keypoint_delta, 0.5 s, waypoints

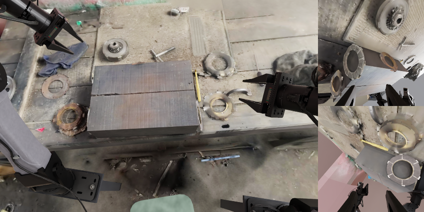R 212 445 241, -59 62 52, -18 53 -83, 46. L -283 426 406, 48 88 -1, 70 -38 61, 46. Camera 597, -5 91 41, 100 5 0

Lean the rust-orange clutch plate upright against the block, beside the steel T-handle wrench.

R500500500499502497500497504 L497484495496500521490506517
